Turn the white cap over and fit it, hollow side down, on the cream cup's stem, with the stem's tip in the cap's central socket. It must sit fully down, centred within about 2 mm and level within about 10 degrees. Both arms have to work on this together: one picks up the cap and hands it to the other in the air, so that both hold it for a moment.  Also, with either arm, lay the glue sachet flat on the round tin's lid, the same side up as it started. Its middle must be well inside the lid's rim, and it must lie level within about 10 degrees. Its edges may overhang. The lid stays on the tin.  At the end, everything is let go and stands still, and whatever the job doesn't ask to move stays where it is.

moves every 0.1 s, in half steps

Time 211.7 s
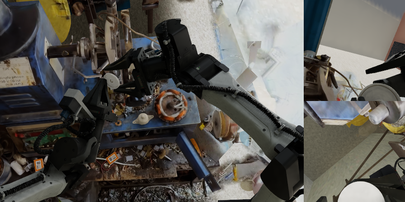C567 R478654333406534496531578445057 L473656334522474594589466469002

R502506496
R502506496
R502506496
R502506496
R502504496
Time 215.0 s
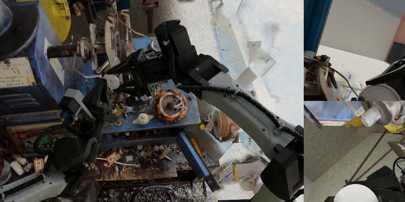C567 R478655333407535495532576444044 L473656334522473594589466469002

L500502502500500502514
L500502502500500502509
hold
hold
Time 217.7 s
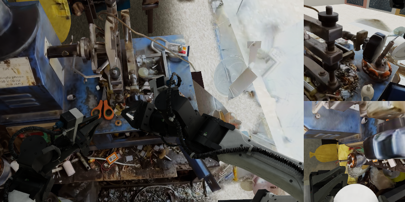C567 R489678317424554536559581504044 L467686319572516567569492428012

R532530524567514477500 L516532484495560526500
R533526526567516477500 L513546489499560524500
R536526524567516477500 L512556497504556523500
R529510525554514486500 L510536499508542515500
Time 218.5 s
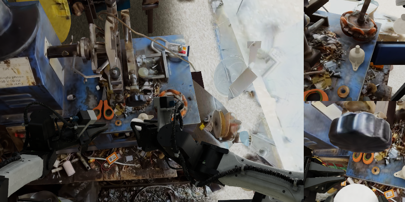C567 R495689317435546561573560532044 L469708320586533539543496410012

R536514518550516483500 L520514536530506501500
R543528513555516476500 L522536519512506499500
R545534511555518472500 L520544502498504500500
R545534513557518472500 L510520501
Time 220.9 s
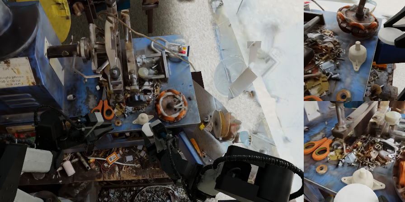C567 R502712320451529582586503550044 L472715322587532537540499408012

R513512510503504494500
R509502507
R506498503
R506500501
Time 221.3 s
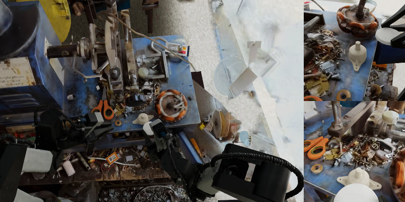C567 R502713321452528583587501550044 L472715322587532537540499408012

R506502501
R508504501
R508506501
R506506499
R506506499
R504504498
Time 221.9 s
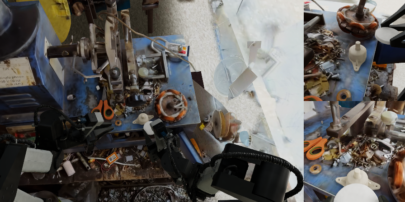C567 R503713321453528583587501549044 L472715322587532537540499408012

R504504498
hold
hold
hold
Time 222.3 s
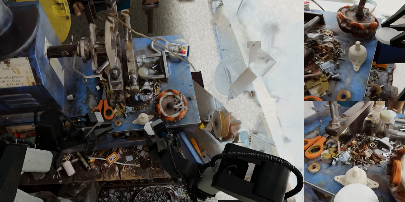C567 R503713321453529583587501549044 L472715322587532537540499408012

hold
R489504507498498498500
R480510516494494495500
R475506527494494495500
R466502536496494496500
R462496534498492498500
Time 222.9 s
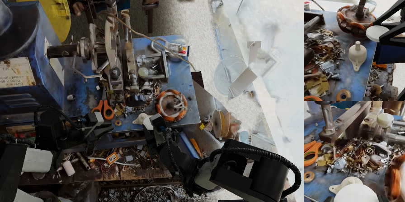C567 R502712326455528585588501547044 L472715322587532537540499408012

R462496530498492500500
R467494523498492500500
R470498521498492500500
R472502519498492498500
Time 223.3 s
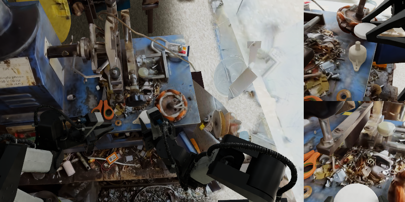C567 R500711330455526585589502546044 L472715322587532537540499408012

R474506519498494498500
R476504513498492498500
R477506509498492498500
R479510508498492498500
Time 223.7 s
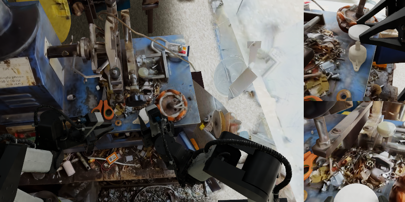C567 R499712332456527585589502546044 L472715322587532537540499408012

R479514506498494498500
R479512506498492498500
R479504504500492500500
R477494506500492502500
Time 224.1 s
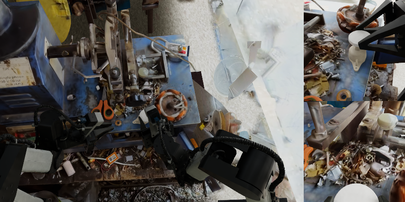C567 R499715333456529585589500546044 L472715322587532537540499408012

R477492504500492502500
R477492504500492502500
R477492504500492502500
R477492504500492502500
R484496502500494502500
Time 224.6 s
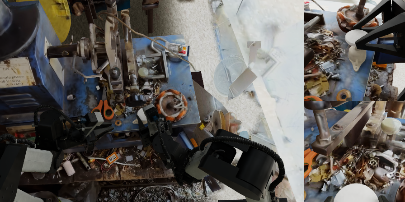C567 R497714333454528585588501547044 L472715322587532537540499408012

R492502499
R498506498
R498504500
R500504500
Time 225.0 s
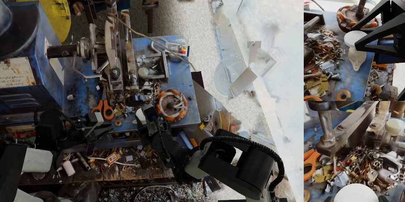C567 R497714333453528584587502549044 L472715322587532537540499408012

hold
R502504500
hold
hold
hold
R500500498
R500498496
R500498496
R500498496
R500498496
R500498496
R500498496
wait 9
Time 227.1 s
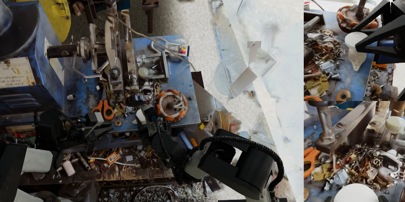C567 R497715333453529584587501549044 L472715322587532537540499408012

hold
R500496500
R500494500
R500494502
R500496500
R500496500
R500496502
R500496502
R500496500
R500496500
R500496502
R500496500
R500496502
R500492502
R500490500
R500492500
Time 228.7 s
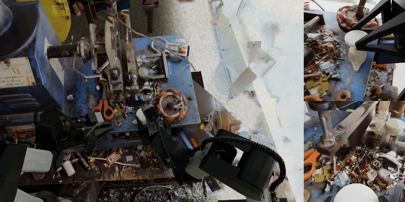C567 R497713333453528584587502549044 L472715322587532537540499408012

hold
R502506500
R502508500
R502506500
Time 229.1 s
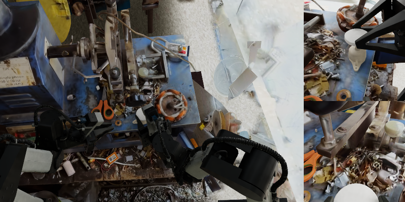C567 R497713333453528584587501549044 L472715322587532537540499408012

R502504500
hold
hold
hold
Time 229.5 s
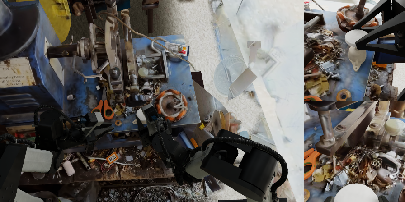C567 R497714333453529584587501548044 L472715322587532537540499408012

hold
R498500500
R498500498
R498502498
R496504498
R496506498
R496508498
R496510498
R496512498
R496514498
R496516498
R494518497
R496522498
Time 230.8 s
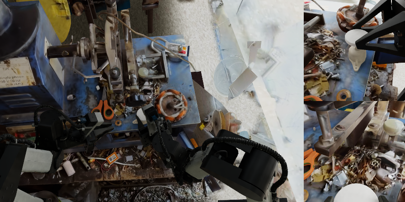C567 R497714333454529584588501548044 L472715322587532537540499408012

R496522498
R494518497
R494514497
R494512497
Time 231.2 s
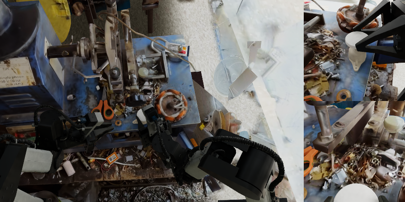C567 R497715333454529584588501548044 L472715322587532537540499408012

R494510497
R496506498
R496506496
R496506496
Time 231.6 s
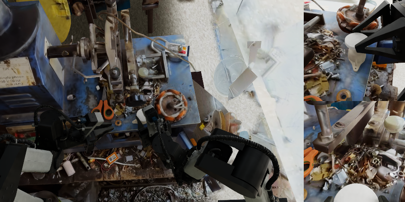C567 R497715333454528584588501548044 L472715322587532537540499408012

R498506496
R498506498
R500506500
R500506500
R500506500
R500506500
R500506500
R500506500
R500504500
R500506500
R500504500
R500504500
R500504500
R500504500
R500504500
R500504500
R500504500
R500504500
R502504500
R502496498
R502488498
R502488500
R502490498
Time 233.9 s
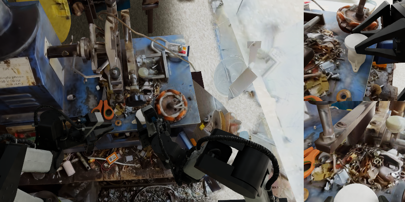C567 R496716333454528584588501548044 L472715322587532537540499408012

R502490498
R500490498
R500490498
R502488498
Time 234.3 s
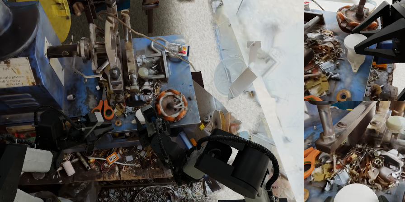C567 R496716333454528584588501548044 L472715322587532537540499408012

R502490498
R502490496
R502490498
R500490498
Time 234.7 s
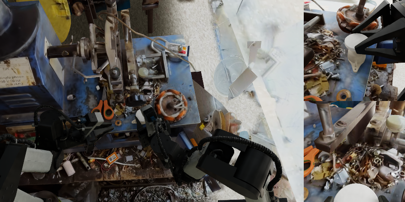C567 R496715333454529584588500548044 L472715322587532537540499408012

R500490498
R500490498
R498490500
R498490500
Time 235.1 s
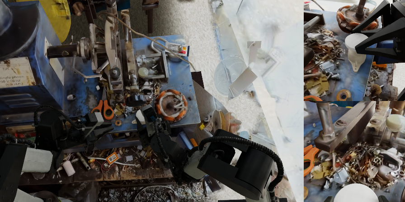C567 R497716333454530584588500548044 L472715322587532537540499408011

R498490500
R498490500
R498490500
R498492500
R498490500
R498492500
R498492500
R496492502
R496492502
R496492502
R498492502
R498492502
R498494502
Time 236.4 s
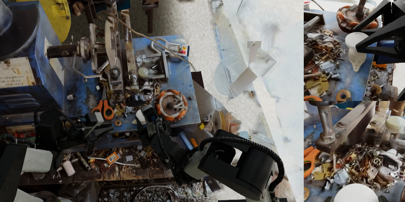C567 R497715333454529584588500548044 L472715322587532537540499408012

hold
hold
hold
hold
R498500500
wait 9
R498502500
R498504500
R500506500
R500508500
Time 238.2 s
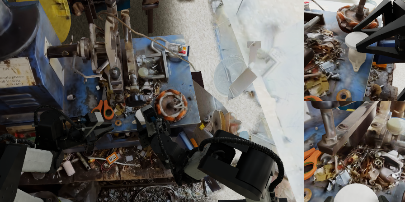C567 R496714333453528584587501548044 L472715322587532537540499408011

R500512500
R502516500
R502518500
R502522500
